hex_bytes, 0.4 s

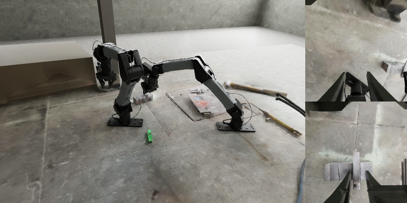R -39 611 1122, -26 85 46, 87 0 50, 36. L -277 520 1032, -13 97 18, 79 0 61, 49. Camera 675, 0 52 85, 100 0 0

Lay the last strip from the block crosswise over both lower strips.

8028068038077F57FA9D5800800800800800800774
